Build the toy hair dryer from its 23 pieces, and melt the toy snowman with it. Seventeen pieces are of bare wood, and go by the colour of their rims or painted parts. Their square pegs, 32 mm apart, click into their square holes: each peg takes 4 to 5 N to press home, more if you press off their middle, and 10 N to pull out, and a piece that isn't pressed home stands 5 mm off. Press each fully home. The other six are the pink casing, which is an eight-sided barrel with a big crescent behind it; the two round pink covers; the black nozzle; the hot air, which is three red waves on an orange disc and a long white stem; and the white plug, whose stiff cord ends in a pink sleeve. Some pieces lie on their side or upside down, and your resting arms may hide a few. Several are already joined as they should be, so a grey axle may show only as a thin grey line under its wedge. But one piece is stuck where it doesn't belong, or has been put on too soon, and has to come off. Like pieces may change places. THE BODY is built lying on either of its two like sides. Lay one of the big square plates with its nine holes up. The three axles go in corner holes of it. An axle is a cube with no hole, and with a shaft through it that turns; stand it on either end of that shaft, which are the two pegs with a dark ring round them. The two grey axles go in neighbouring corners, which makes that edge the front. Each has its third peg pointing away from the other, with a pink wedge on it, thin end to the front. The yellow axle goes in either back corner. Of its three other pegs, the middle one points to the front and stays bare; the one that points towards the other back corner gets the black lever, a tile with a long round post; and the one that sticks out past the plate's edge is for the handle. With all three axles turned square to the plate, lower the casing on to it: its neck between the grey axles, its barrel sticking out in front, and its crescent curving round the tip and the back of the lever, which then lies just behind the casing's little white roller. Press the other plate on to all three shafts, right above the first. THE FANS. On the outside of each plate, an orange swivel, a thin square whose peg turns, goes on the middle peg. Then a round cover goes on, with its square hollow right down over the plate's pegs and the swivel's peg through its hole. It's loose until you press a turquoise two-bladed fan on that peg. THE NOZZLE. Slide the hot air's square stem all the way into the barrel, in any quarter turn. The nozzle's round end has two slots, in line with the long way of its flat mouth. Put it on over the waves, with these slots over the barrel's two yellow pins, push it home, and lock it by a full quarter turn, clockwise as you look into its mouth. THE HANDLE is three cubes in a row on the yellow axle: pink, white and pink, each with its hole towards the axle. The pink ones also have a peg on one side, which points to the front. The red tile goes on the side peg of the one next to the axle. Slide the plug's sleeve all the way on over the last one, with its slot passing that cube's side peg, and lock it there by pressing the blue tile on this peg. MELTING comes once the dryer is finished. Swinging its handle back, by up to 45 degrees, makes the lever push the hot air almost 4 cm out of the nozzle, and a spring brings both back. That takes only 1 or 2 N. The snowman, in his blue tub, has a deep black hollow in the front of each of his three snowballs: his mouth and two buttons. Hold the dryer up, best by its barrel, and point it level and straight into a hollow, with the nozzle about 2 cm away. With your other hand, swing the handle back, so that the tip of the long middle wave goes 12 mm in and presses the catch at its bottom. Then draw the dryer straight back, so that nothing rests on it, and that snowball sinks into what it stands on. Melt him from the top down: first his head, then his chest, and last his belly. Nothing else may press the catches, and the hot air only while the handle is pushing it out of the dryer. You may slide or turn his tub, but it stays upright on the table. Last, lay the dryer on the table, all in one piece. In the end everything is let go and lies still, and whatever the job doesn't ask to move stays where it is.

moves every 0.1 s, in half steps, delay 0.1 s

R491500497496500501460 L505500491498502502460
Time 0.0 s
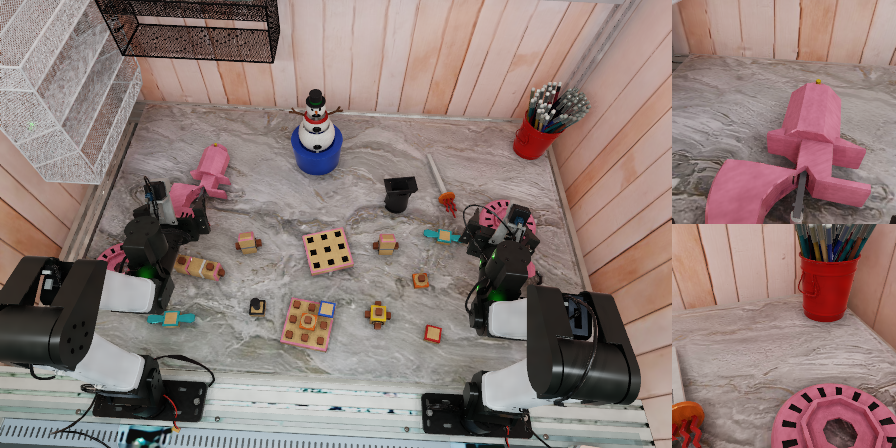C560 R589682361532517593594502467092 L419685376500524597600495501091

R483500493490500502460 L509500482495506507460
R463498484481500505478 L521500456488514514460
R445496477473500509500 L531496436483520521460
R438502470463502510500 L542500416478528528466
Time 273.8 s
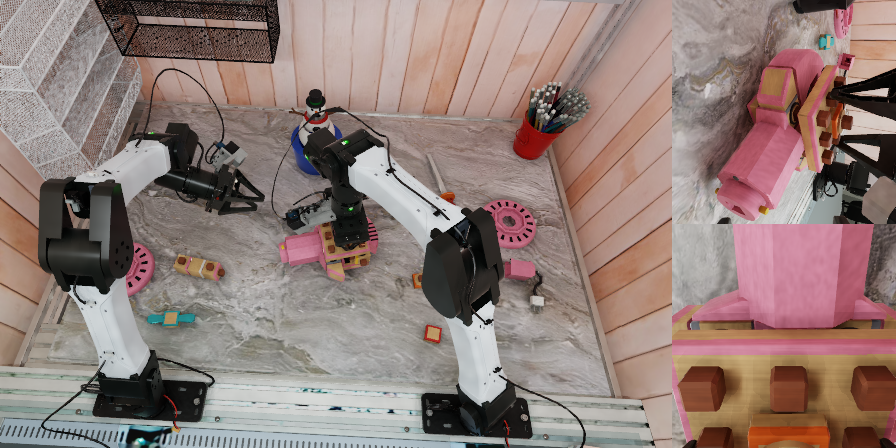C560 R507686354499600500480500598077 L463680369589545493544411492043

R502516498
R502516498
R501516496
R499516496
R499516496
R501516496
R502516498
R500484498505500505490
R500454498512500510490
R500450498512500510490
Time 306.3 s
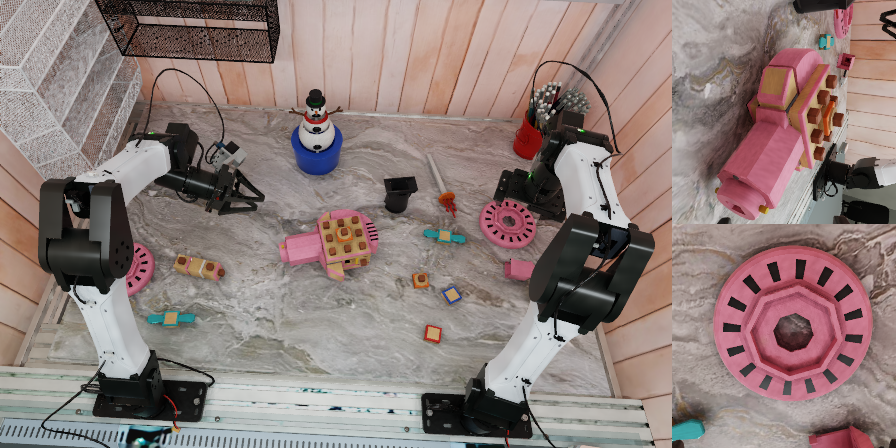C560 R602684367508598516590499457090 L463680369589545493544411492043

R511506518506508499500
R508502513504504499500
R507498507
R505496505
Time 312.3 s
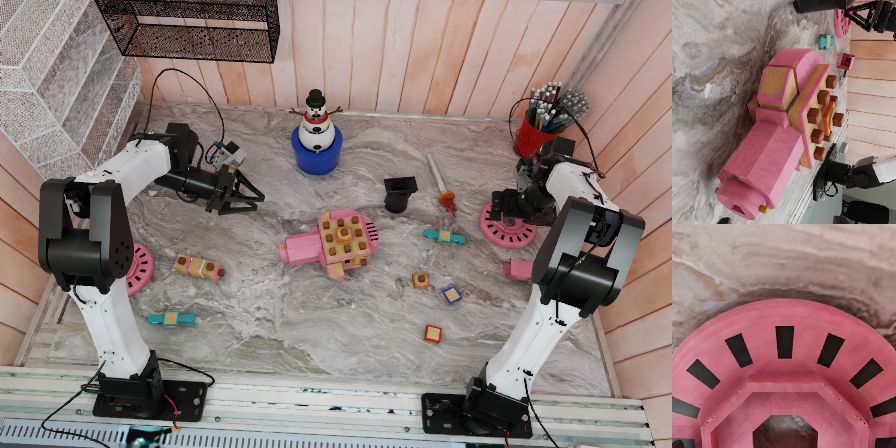C560 R606705373503598521599500487090 L463680369589545493544411492043

R500498500500500500467
R500498500500500500467
R500498500500500500482
R500498500500500500488
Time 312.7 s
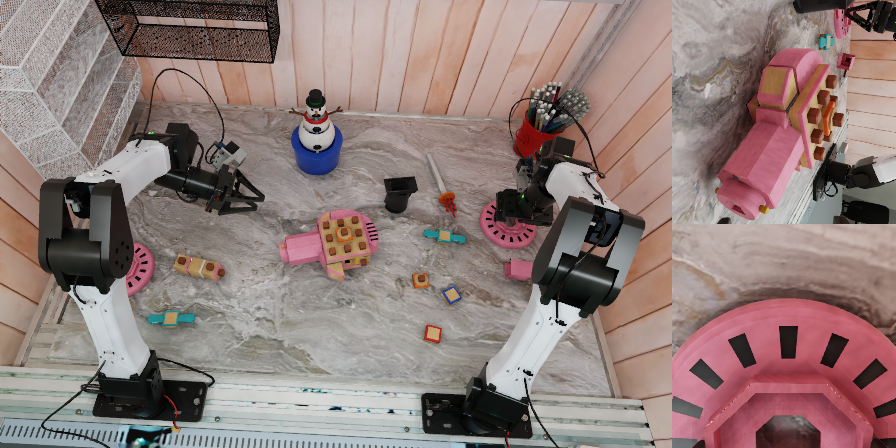C560 R606705373503598520599500487069 L463680369589545493544411492043

R500498500500500500488
R500498502502500500488
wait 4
R500488502 L501500492500496498500
R500476502 L501500484499492496500
R498450500 L505498461499484492500
R496422499 L507484448504476487500
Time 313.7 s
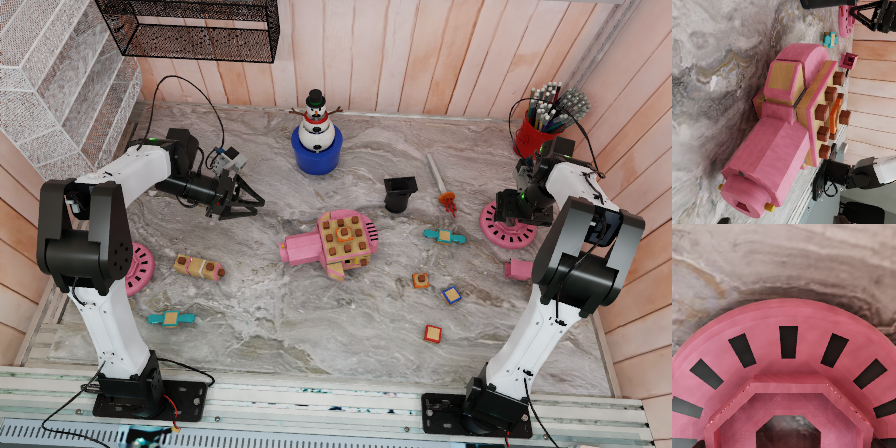C560 R606705373503598520599500487069 L463683366589545493545411496043

R475406496502492500490 L512472443509470484500
R454402490504484499490 L516468451513466480500
R414414474502470500490 L517468458513464480500
R386428465502460500490 L516470463512464478500
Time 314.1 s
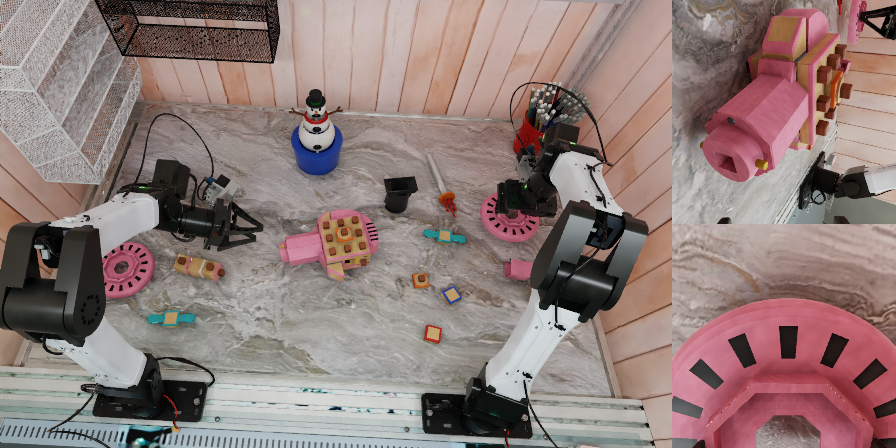C560 R600693373502598521600499494069 L464684349591541507540409505043

R362438455500452500490 L514468465512462478500
R351444449498448500490 L513468467513460480500
R351444449498446500490 L511468468513458480500
R353444446498446500490 L509464472513456480500
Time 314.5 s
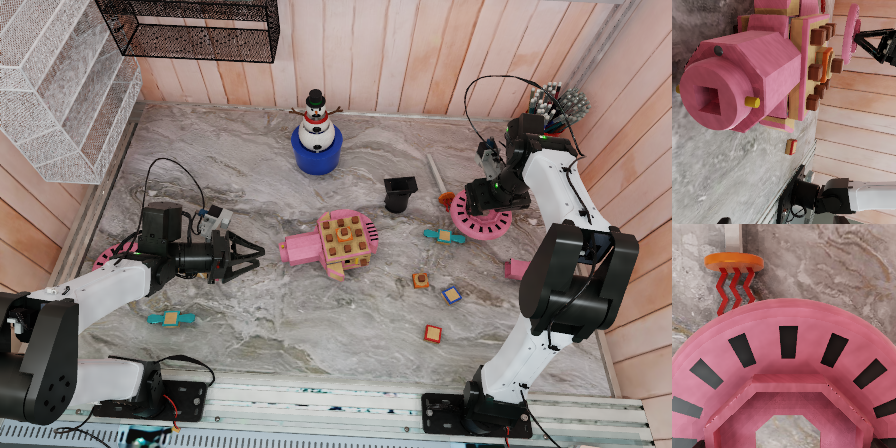C560 R576683367496598522597498523069 L466684336592533521531406511043

R354446444496446501490 L519466482513454480500
R356448444496448501490 L531466493510450478500
R356446444496448501490 L546468508510446476500
R359438449498448500490 L551466524508440474500
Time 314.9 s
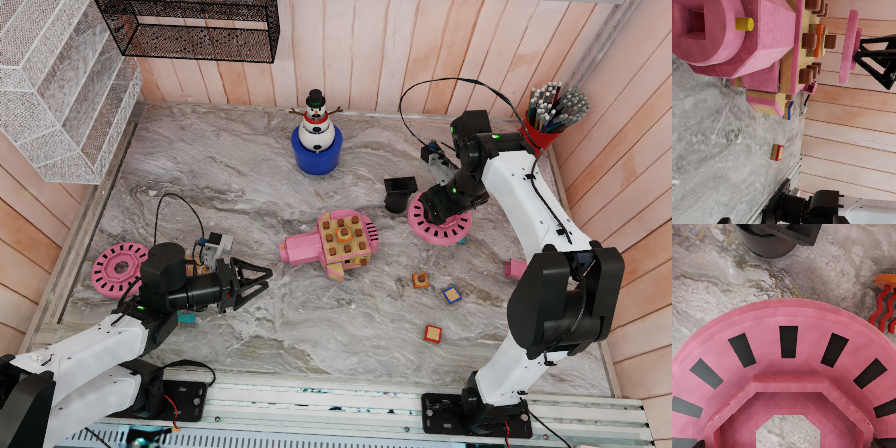C560 R554677361491598518587499548069 L472685327591529531525404514043

R360430453502448500490 L553462537509434472500
R362430451502448500490 L550456544513430467500
R378444454498456500490 L546450545514428465500
R397460459495462497490 L542442545516426461500
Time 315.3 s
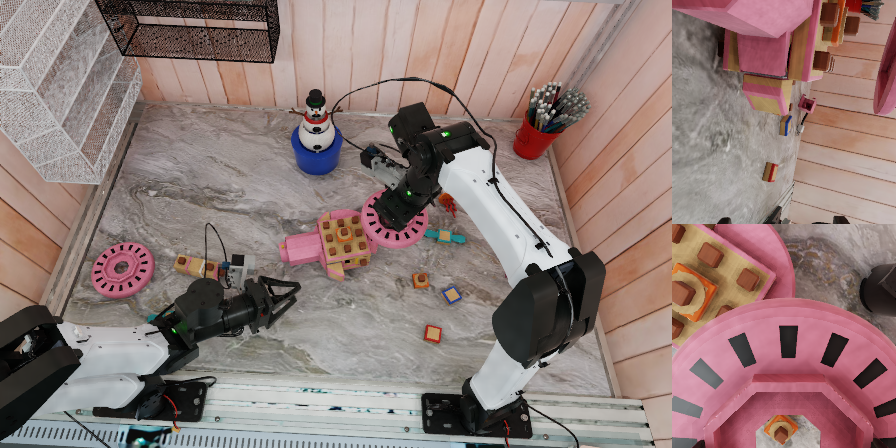C560 R525664353484597518566497575069 L486691322584529546522405521043

R432492471491474495490 L544428545517426456500
R456510479491482495490 L548422544516428453500
R483522487493492495490 L530428542513436455500
R495524495495496497490 L510440537508446462500
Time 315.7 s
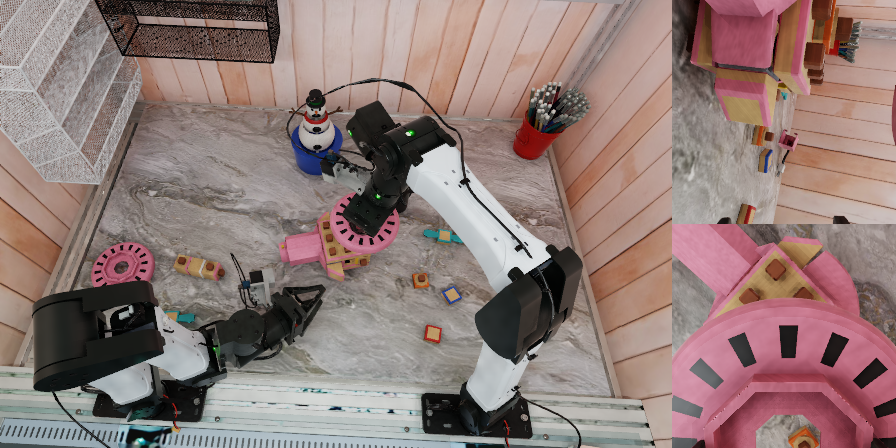C560 R515663349483598514555498583069 L498688322573518566508402518043

R500520500 L489452532505460471500
R500516500 L482462527504470477500
R499508504 L483472521503480483500
R499508504 L489478516502486487500
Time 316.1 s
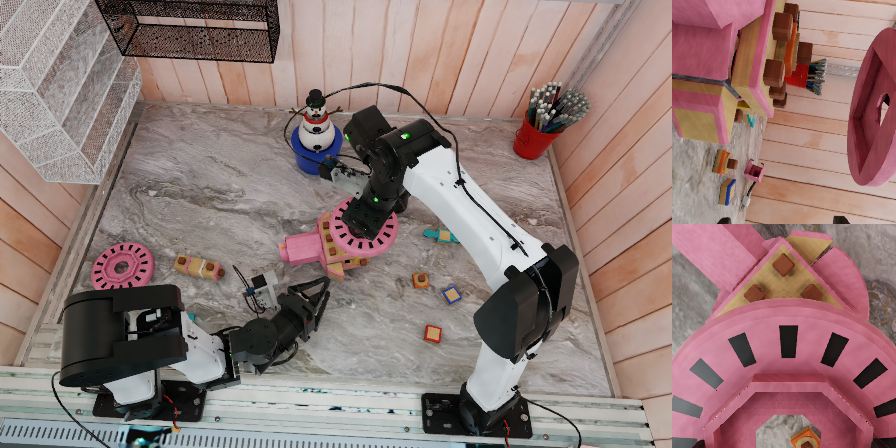C560 R515665349484598513555498584069 L498684326565511575498401517043

R498508502 L492480512502490487500
R498508502 L494480511502490489500
R500508502 L494480511502490489500
R500508502 L493480509502492489500
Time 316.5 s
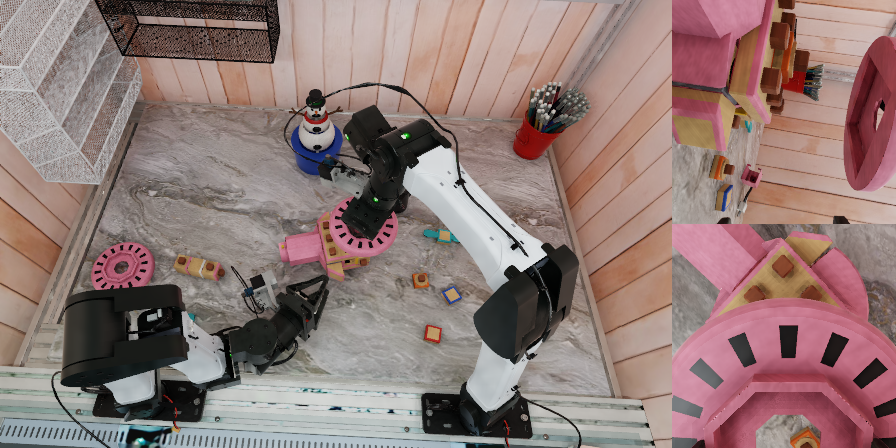C560 R515665349484598513555498584069 L498684326564511576497401517043

R500508502 L495480509502492489500
R500508502 L495480509502492489500
R500508502 L495480509502492489500
R500508502 L495480509502492489500
R500508502 L495480509502492489500
R500506502 L497482509502494489500
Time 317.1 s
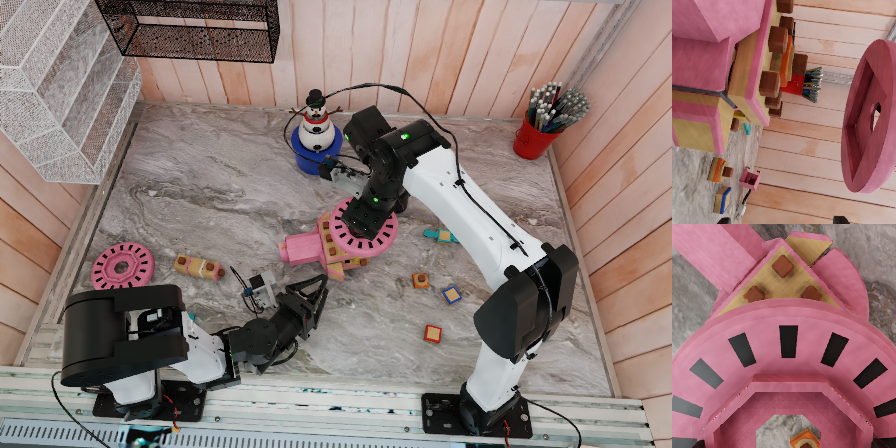C560 R515665349484598513555498584069 L497684326563510577496401516043

R500504502 L499486506501496492500
L498492502
hold
hold
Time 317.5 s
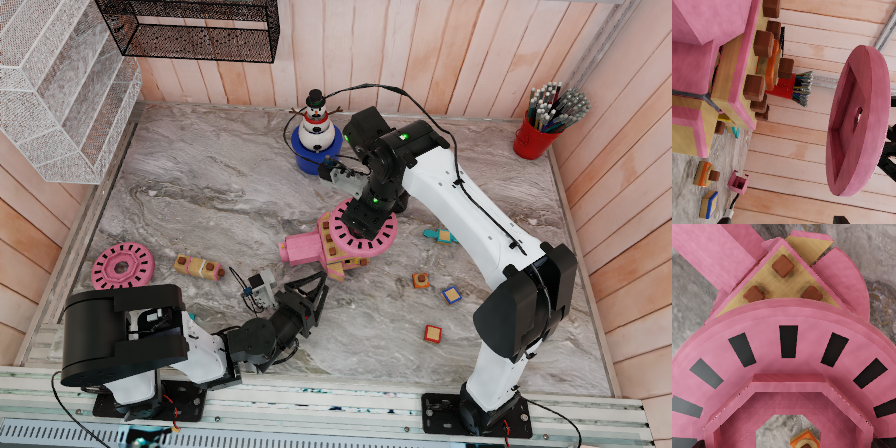C560 R515666349484598513555498584069 L497682327562508578493402516043

R493512505500478500490
R484522511502456500490
R476530514504438501490
R472532515506428501490
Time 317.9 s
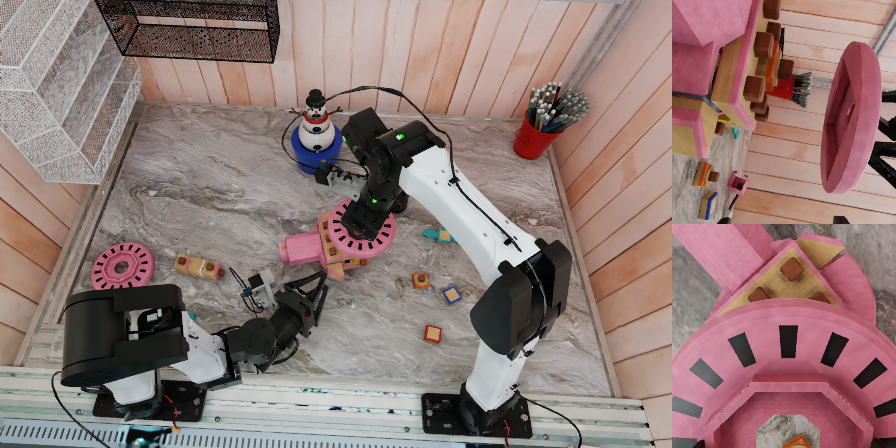C560 R514669350483598510541498591069 L497682327562508578492402516043

R470528515507422503490
R470528515507420503490
R471526517507418505490
R469520518509418507490
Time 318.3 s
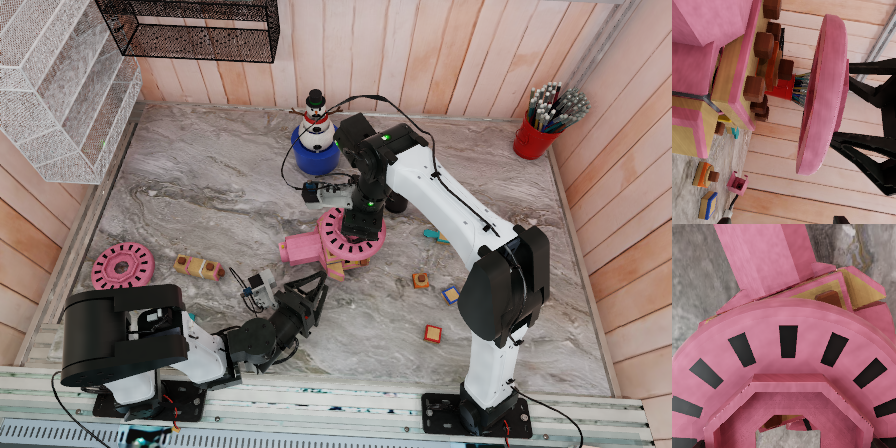C560 R510675352481598504510498600069 L497682327562508578492402516043

R476520512505440505490
R485524509498464502490
R492514503496482501490
R494504501498492502490
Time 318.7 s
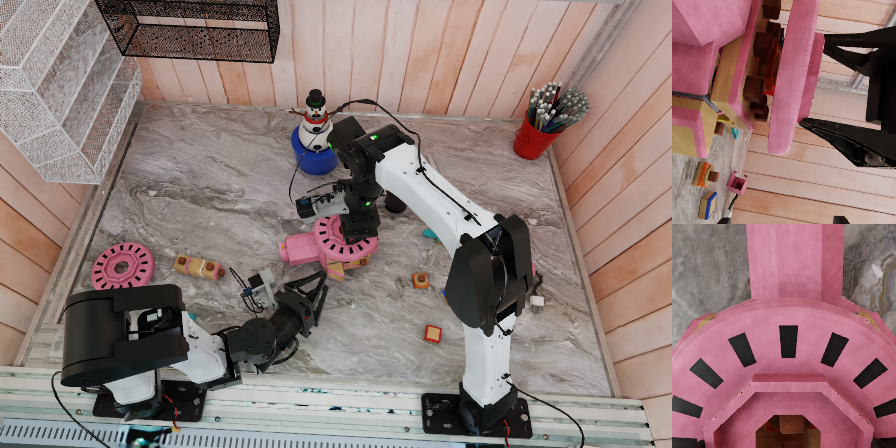C560 R508681354481598499482497598069 L497682327562508578492402516043

R496492501
R496488501
R498488498
R497488496
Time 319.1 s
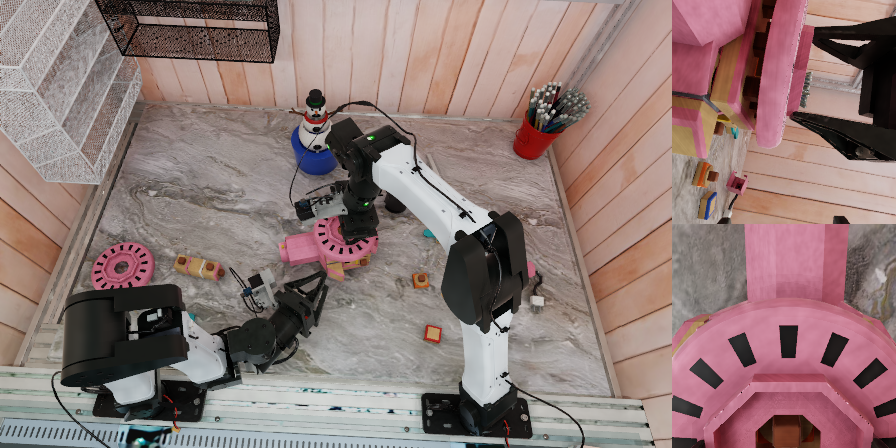C560 R507682354481598499479497598069 L497682327562508578492402516043

R497488496
R499488496
R499488496
R499488496
R499488496
R499488496
R499488496
R499488496
R502490498
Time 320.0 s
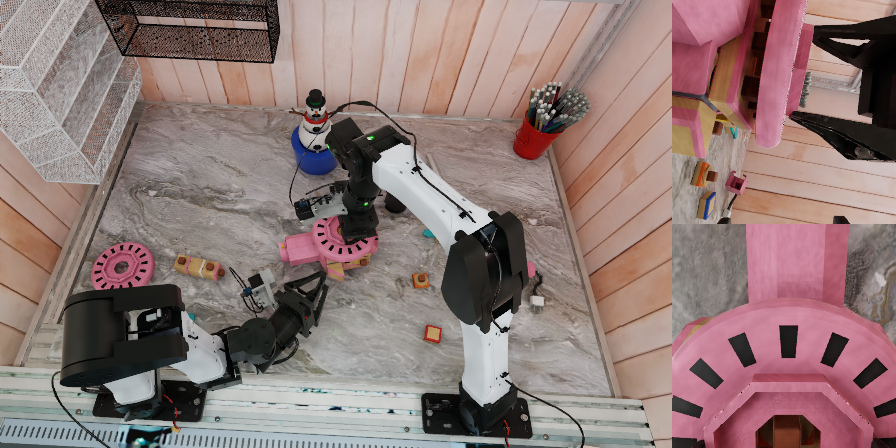C560 R507682354480598498479497598069 L497682327562508578492402516043

R502490500
R502504500498500498490
R500518500495500497490
R500526500493500497490
R502536500491500495490
R502532502493500495490
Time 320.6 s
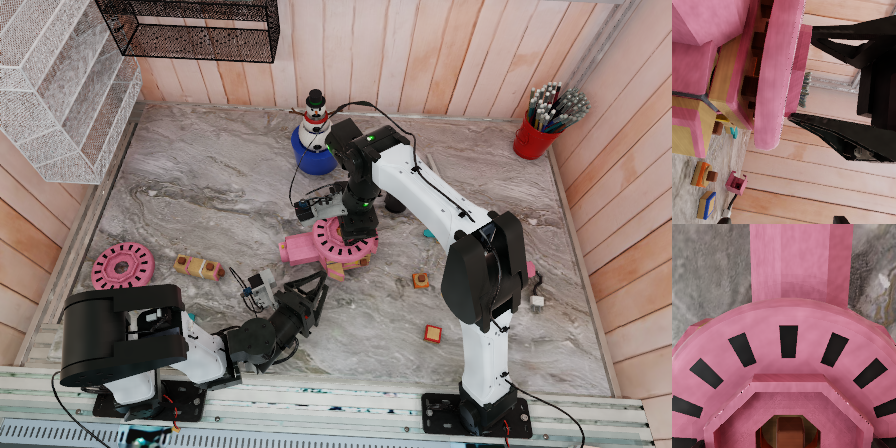C560 R506683354480598497479499598069 L497682327562508578492402516043

R502526502495500495490
R502516500497500496490
R500510500
R502510500
R502510502
R502510502
R502510500
R502512500
